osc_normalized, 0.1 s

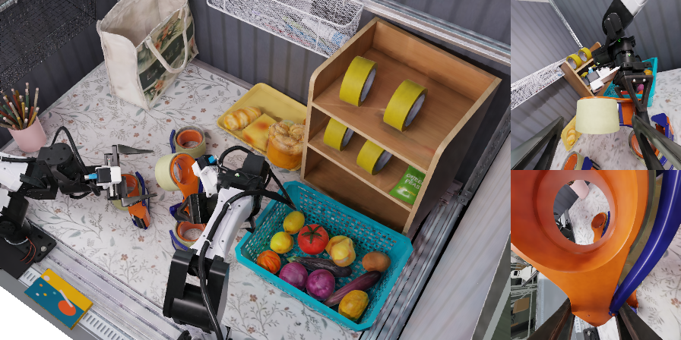R 216 -103 186, -15 77 -62, 76 -31 -57, 46. L 209 -7 263, 60 -80 5, -65 -52 -55, 90. Camera -249 -593 1248, 49 33 -81, 55 -83 -1

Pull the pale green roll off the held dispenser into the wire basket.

[0.000, 0.000, 0.000, 0.000, 0.000, 0.000, 0.96, 0.039, -0.011, -0.020, -0.014, -0.006, -0.002, -1.00]
